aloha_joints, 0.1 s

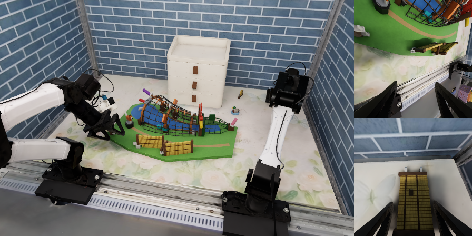R joints -14 150 119 -13 -9 -10, 645 -446 15, 72 -2 -70, -3 -100 0, 77. L joints -13 42 32 -61 29 -16, 125 193 121, 17 -55 -82, -9 -84 54, 75. Camera -467 -153 704, 77 15 -62, 20 -98 0
[-0.230, 0.727, 0.563, -1.068, 0.515, -0.278, 0.82, -0.240, 2.623, 2.071, -0.224, -0.162, -0.169, 0.84]

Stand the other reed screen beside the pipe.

[-0.230, 0.727, 0.563, -1.068, 0.515, -0.278, 0.82, -0.240, 2.623, 2.072, -0.225, -0.162, -0.168, 0.84]
